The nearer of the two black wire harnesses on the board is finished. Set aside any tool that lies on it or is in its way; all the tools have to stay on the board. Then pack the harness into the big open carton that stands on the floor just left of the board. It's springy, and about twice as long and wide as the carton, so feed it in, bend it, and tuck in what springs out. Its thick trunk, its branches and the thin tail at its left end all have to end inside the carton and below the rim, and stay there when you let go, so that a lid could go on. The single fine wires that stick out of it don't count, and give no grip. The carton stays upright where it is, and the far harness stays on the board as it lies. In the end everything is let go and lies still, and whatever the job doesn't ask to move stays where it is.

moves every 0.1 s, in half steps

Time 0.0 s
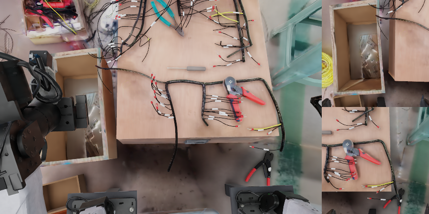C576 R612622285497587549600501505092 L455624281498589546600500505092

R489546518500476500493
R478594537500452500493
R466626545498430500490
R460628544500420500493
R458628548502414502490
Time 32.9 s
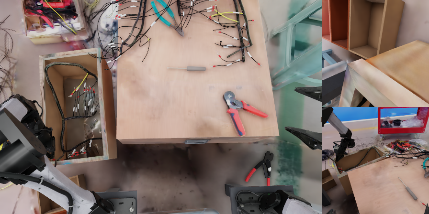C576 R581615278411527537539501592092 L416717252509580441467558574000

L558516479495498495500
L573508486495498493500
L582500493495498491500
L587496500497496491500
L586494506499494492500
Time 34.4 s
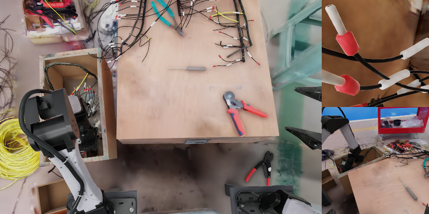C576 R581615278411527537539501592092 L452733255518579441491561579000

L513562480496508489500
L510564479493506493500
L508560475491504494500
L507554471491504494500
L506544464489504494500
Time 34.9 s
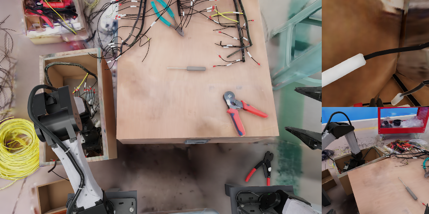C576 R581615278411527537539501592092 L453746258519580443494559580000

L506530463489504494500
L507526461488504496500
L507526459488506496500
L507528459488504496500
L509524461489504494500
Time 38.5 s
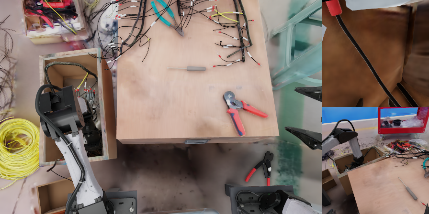C576 R581615278411527537539501592092 L454752255524572434500568574025

L456396604539520507506
L448362617553528509508
L447344615558532507506
L449342599556538507508
L451344587556544507506
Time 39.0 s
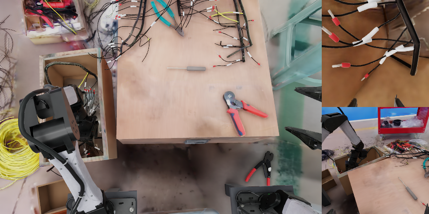C576 R581615278411527537539501592092 L450728269518586452513547588038

L451344575557556511508
L450342571559564514506
L447340560562578520508
L447340552563588525506
L447338548564596529508
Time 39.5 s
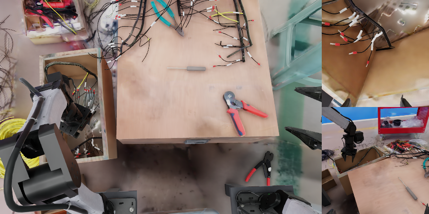C576 R581615278411527537539501592092 L445700277505598481548515587050

L445338548563600533506
L446336544563600535508
L447334540563600535506
L455376529546570530500
L468420521531544523500
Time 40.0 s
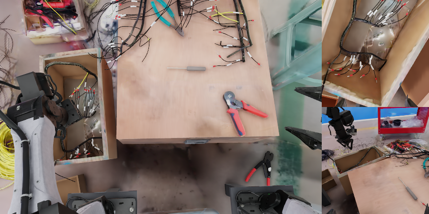C576 R581615278411527537539501592092 L440677282494599516586497551059

L479452517517522517500
L479460515516510515500
L477458514516504515500
L477458514516500515500
L480460513514498514500
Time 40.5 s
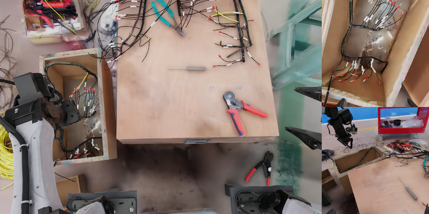C576 R581615278411527537539501592092 L440675283494598519590497544059

L484470510510498512500
L487482508507498509500
L489488506503498505500
L493492505
L495492503
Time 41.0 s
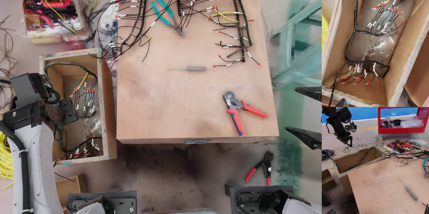C576 R581615278411527537539501592092 L438673283490597523590499544059

L497492506
L499494506
L499496504
hold
hold
L488514484488476502492
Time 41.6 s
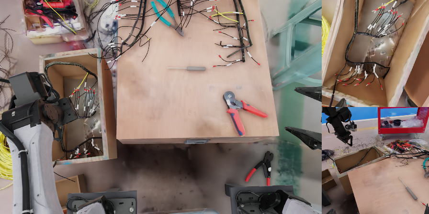C576 R581615278411527537539501592092 L438672284489597524590499544059

L477530468475452504492
L467544454465430504487
L462558449461420506491
L458558446460416508487
L456554446460414510490
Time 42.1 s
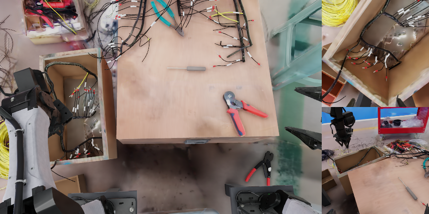C576 R581615278411527537539501592092 L432678277484599499569513571039

L456552446462412512486
L458552446461412514490
L460552447461414514487
L462554447459414514491
L466554446459416514488
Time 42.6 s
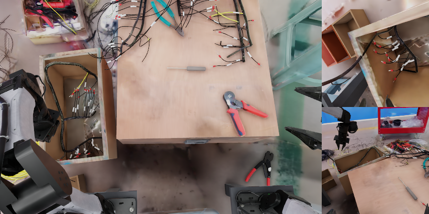C576 R581615278411527537539501592092 L423687266491592461519540590016

L468554446459416514491
L472558447463424514487
L474562449465432515492
L484570451472450512500
L490576452478462509500
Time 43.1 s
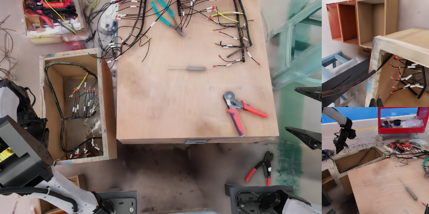C576 R581615278411527537539501592092 L416698258507583444478556580000

L494584452485476506500
L501590445486486502500
L515566448482492497500
L522540455483496495500
L520522467485498495500
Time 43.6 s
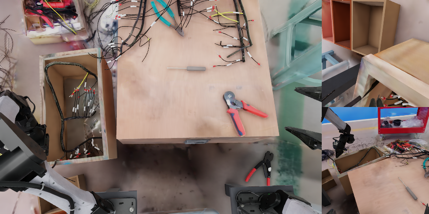C576 R581615278411527537539501592092 L413709254508583444470555578000

L519518471487498496500
L519518471487498496500
L521518473487498494500
L518516477489498494500
L511510486492498497500
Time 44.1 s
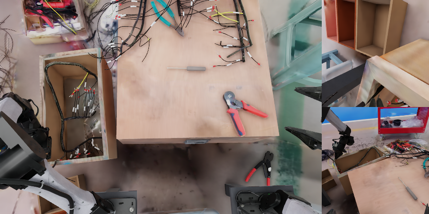C576 R581615278411527537539501592092 L415710251510580441470559575000

L505504493
L503500496
hold
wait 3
L503516496500498500500
L505534493500496502500
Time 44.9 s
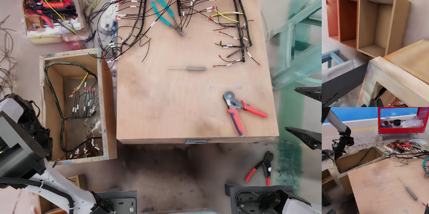C576 R581615278411527537539501592092 L416712250510579439470561574000

L506540487
L507532483
L512520486
L520514487
L540512492
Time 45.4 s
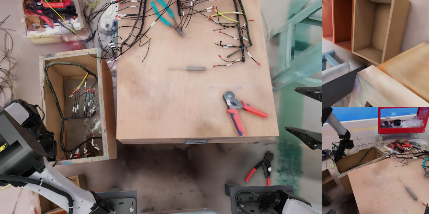C576 R581615278411527537539501592092 L417717248509579440468560574000

L558510493
L580508497497496491500
L601506501497494483500
L617504503500490478500
L627504505500488474500
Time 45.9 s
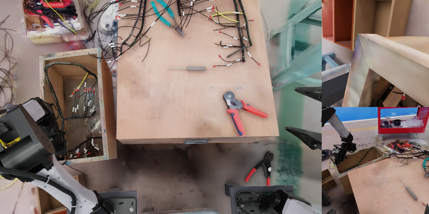C576 R581615278411527537539501592092 L425719249502578437469560574000

L629504505503488472500
L629506505503488470500
L621516506504492466500
L615526505504496462500
L605540503505502458500
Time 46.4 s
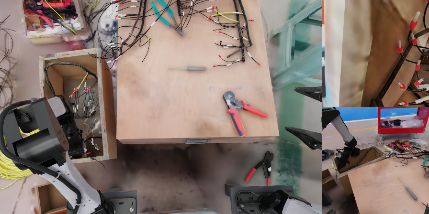C576 R581615278411527537539501592092 L439721251505578438475561575000

L600552498503508456500
L588560494503510456500
L578564493503510460500
L567566489500506465500
L557570485499504469500
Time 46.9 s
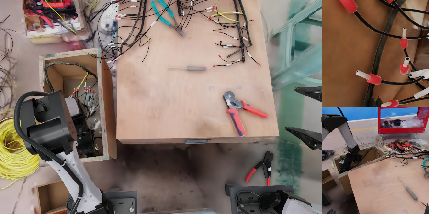C576 R581615278411527537539501592092 L449734252512579440491561578000

L548572482496500475500
L532566489499500482500
L526550488498500486500
L500500500500500500500
L500500500
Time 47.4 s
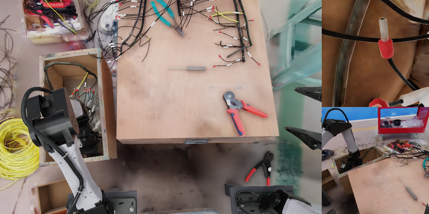C576 R581615278411527537539501592092 L450741252515578440493562578000

L500492500
L502492500
L501488516501502496500
L503486531499502494500
L503484545500502490500
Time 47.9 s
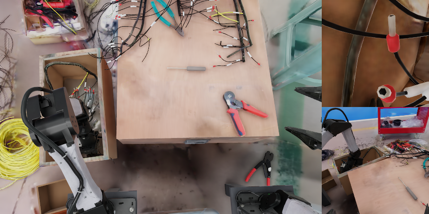C576 R581615278411527537539501592092 L450739252516576437494565576000

L503490555504500490500
L508478552508500491500
L511460544510502491500
L515442535511502492500
L514426541515502494500
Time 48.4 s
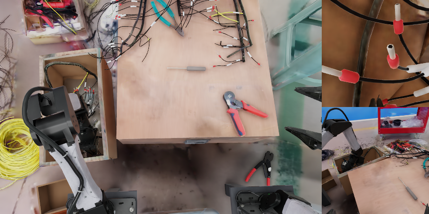C576 R581615278411527537539501592092 L451735254519572433496569573000

L514414541517502497500
L515412531515502496500
L514442525513502496500
L512468524513500496500
L511484520511500496500
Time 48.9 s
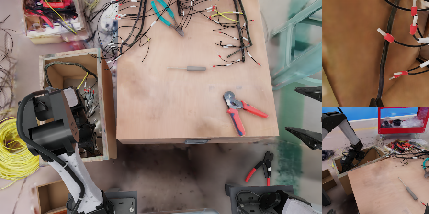C576 R581615278411527537539501592092 L451722257518574435496566575000

L511486518511502496500
L511484520511502498500
L511484522511502498500
L509488520511500498500
L504492513507500497500
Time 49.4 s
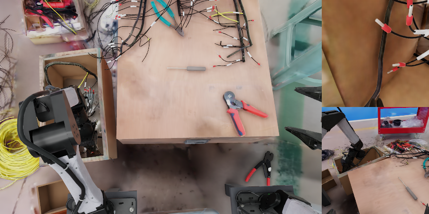C576 R581615278411527537539501592092 L452721259518576438497564577000

L503498507
hold
hold
hold
hold
L485462528520514499516
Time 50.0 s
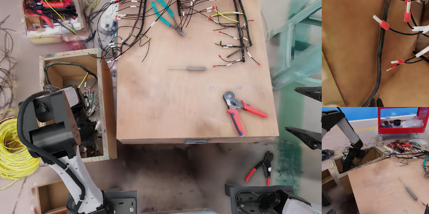C576 R581615278411527537539501592092 L453721259519576438497563577000

L473422554539526496516
L465394567553542497526
L462390561555552497516
L461402538549566500515
L462412522542576505508
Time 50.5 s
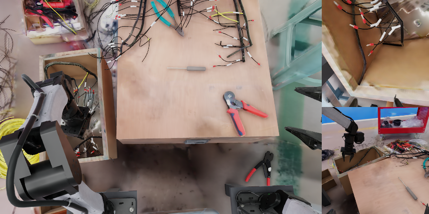C576 R581615278411527537539501592092 L447698273508595469522528593036

L461418514541584511511
L459418514542590515508
L460418512541592519511
L460418512539594521508
L462420510539594521511
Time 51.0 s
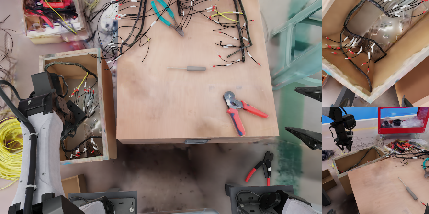C576 R581615278411527537539501592092 L443678278490599507569502572054

L460420510539594521508
L473452504522568514500
L488486502507542507500
L494512499498522502500
L492516499496508499500
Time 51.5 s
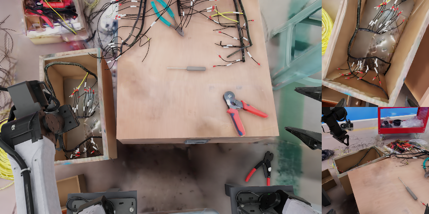C576 R581615278411527537539501592092 L439669278488596525589500545059

L490514498
L490512498
L492512499
L496512499
L498510500
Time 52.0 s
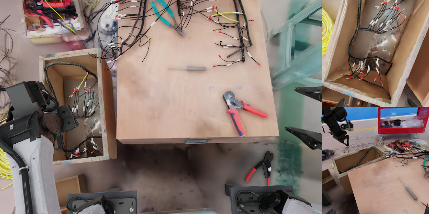C576 R581615278411527537539501592092 L438670278488596524590500544059

L500506500
hold
hold
hold
hold
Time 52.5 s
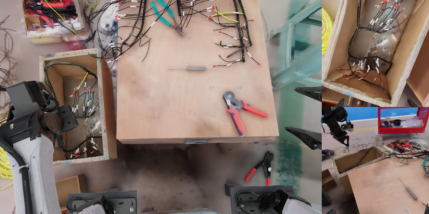C576 R581615278411527537539501592092 L438670278488596524590500544059

hold
hold
hold
hold
hold
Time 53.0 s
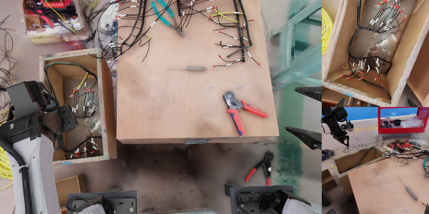C576 R581615278411527537539501592092 L438670278488596524590500544059

hold
hold
hold
hold
hold
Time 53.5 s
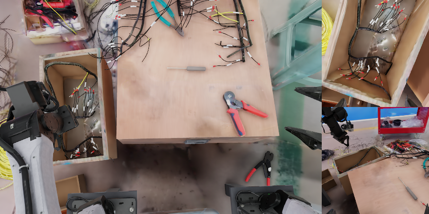C576 R581615278411527537539501592092 L438670278488596524590500544059

done
